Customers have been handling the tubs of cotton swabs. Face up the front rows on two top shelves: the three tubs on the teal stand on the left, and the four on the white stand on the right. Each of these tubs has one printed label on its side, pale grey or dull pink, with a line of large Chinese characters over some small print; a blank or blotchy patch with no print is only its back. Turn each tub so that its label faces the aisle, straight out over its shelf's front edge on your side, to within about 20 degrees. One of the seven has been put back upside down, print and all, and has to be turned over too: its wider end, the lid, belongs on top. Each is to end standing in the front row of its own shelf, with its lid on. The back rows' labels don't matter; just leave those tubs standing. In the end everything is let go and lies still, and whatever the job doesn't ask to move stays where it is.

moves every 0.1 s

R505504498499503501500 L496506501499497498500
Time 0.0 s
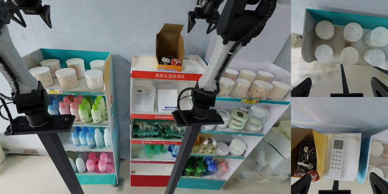C535 R563528431494588546599500512094 L388531410496589545599498513094

R510509496498506502500 L493512502498493497500
R516514493496509503500 L487522504496488495500
R519514492497511504500 L482529507495483493500
R523516490497514505500 L477533509495479492500
R526519488497517506500 L476534510495478492500
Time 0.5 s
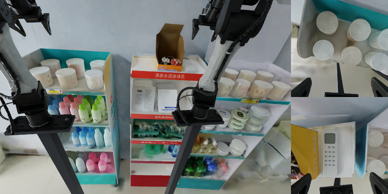C535 R571537428497593538600504498094 L384540411497593537596492528094

R522513490499515505500 L480526508496481494500
R522513491500516505500 L479526508497481495500
R523514492500517505500 L478529508496480495500
R521513492500515504500 L479527506496482496500
R523515492500516504500 L478530507495481497500
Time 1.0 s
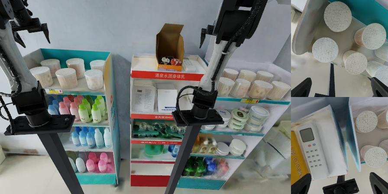C535 R581545423500595530597508476094 L378551414497595531586487548094

R525516492500517503500 L477531507495480497500
R524516492499516503500 L478528505495481498500
R526517492499516502500 L476531505494480498500
R528519492498517501500 L475532504494479498500
R528522492497516501500 L476531503494480498500
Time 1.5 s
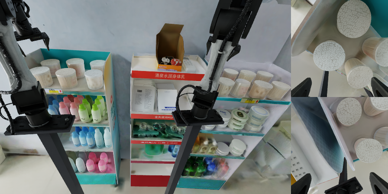C535 R591554418502597525589510456094 L371562417497597524573486567094

R531524492496517501500 L476532502493481499500
R533526491496517500500 L477531503493481499500
R535526490495517499500 L478530502493482500500
R535527489495517498500 L481524500494485500500
R534525490495516497500 L485517498496488501500
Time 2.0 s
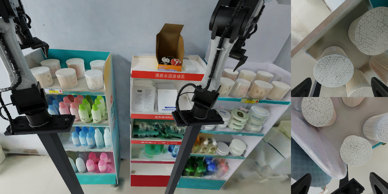C535 R602564414504598518578508438094 L365573419496599517559489580094

R531523490496515497500 L488511497497491501500
R526517492497512497500 L491509496497493501500
R522514494497510497500 L491512495495494501500
R519512494497508498500 L490514495495493501500
R516511494497507498500 L490514495495494501500
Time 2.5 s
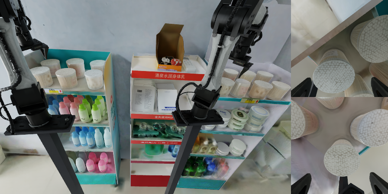C535 R610570412508599514570504428094 L363575420495599516554489584094

R514510493497506498500 L491510495495495501500
R512508494498506498500 L493508494496496501500
R511508494498505499500 L494506493496497501500
R510508494498505499500 L494505493496497501500
R510509494497505499500 L495505493496497501500
